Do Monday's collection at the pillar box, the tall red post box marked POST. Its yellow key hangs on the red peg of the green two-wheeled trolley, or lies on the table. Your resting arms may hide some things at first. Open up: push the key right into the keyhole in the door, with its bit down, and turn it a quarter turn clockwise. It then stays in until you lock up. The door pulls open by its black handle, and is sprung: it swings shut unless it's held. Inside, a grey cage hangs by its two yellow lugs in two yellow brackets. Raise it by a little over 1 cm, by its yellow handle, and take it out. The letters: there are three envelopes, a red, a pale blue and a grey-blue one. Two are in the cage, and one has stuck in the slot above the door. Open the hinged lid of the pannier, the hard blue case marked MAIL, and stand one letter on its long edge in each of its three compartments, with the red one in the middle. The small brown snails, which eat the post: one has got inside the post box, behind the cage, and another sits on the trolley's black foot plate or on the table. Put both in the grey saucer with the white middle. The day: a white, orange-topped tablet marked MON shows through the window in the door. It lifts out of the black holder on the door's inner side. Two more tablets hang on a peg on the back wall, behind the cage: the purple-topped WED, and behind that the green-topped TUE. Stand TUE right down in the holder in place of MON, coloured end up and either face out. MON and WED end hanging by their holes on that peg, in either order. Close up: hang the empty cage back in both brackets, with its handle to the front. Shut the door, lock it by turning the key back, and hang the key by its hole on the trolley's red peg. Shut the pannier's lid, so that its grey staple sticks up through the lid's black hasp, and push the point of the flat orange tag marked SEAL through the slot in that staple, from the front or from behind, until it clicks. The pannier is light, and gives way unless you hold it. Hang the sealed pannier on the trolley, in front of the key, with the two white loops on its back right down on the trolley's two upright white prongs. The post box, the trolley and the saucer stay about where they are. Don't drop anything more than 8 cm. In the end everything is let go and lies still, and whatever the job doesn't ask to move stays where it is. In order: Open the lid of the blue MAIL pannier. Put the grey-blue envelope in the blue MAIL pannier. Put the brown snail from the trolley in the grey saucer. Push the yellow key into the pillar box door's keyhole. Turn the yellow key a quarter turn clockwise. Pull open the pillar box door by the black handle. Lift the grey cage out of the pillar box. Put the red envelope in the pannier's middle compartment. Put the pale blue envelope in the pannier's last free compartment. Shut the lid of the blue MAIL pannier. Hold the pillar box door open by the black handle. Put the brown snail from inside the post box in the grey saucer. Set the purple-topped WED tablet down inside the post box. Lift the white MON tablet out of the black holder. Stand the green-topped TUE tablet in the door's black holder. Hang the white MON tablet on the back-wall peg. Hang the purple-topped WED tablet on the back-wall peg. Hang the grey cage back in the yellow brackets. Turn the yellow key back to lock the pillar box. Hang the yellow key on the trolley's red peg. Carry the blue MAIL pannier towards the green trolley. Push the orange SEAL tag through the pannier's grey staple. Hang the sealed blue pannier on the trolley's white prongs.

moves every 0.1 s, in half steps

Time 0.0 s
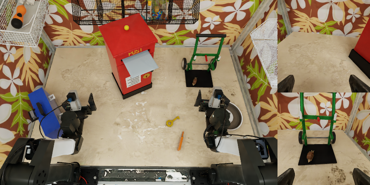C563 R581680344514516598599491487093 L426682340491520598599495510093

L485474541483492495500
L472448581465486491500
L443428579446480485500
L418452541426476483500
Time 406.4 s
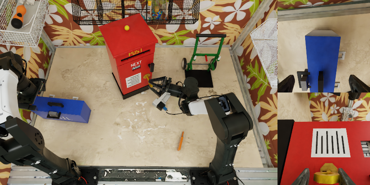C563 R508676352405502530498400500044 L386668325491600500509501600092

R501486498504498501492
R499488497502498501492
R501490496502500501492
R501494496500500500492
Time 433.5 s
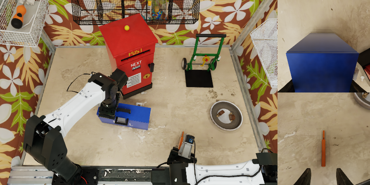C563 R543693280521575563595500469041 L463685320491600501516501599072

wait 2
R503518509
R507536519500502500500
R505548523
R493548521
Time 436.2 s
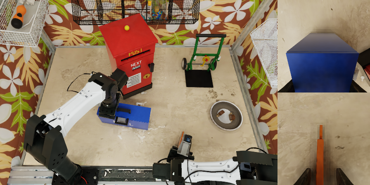C563 R546708283521575563595499469041 L463685320491600500516501599072

R493504502
R496504501
R496502501
hold
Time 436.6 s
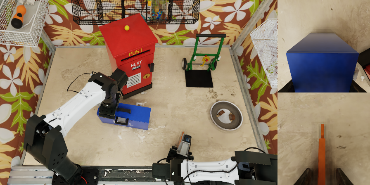C563 R545708283521575563595499469041 L463685320491600500516501599072

hold
hold
R497500501500502500460
R497500501500502500460
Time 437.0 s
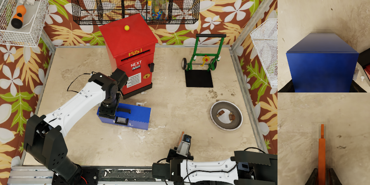C563 R545708283521574563595499469013 L463685320491600500516501599072

R497500501500502500483
R498498499499502502493
R498498499499502502493
R496498499499502502493
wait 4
R496470499
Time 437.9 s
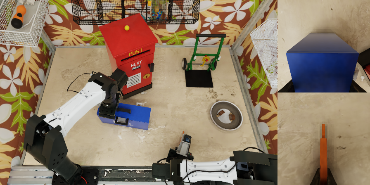C563 R545708283522574563595499469008 L463685320491600500516501599072

R496440499
R484424497501498509493
R478422495504496514493
R442450490511492533493 L499502502
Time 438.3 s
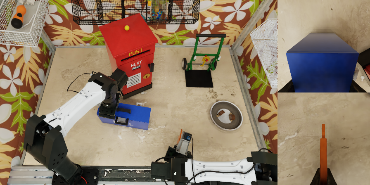C563 R540698283515575564595508469008 L463685320491600500516501599072

R404474484517486552493 L500504500
R370482480520484569493
R349478479522486583493
R342470477520488588493
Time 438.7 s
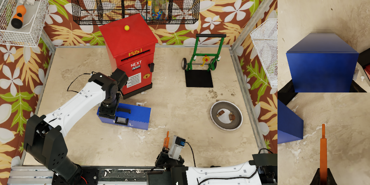C563 R523696280487570571591537480008 L463685320491600500516501599072

R338464474521488593493
R336452473520492595493
R337442471519494598493
R338430474518498600493
